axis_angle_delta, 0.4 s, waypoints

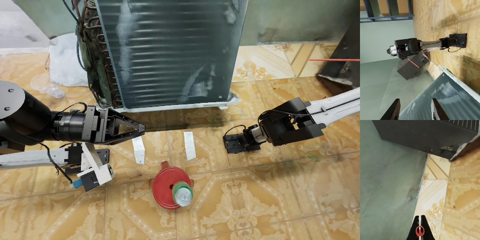R 151 -672 406, 70 -61 -37, -62 -25 -74, 5. L 1 66 404, -10 -97 -20, 12 19 -98, 41. Camera -82 7 696, 32 -11 -94, -12 -99 7

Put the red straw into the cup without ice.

right position: -6.0 -11.8 -5.8; rotation: -0.47 0.83 -0.31 32.9; gripper: 0.0
left position: 0.0 0.0 0.0; rotation: -0.96 -0.20 -0.21 0.1; gripper: 4.2
